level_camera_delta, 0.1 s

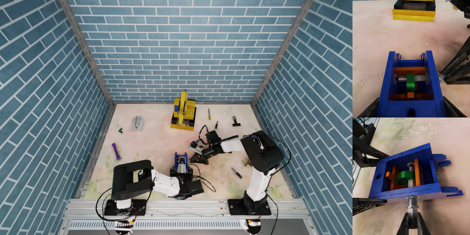R 100 839 368, -82 55 -19, 2 35 94, 12. L 34 825 323, 1 50 86, 100 0 -1, 74. Camera 874, 1 77 64, 100 -1 0

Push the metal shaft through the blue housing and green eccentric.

R497501500489499502488 L503508497496503502488
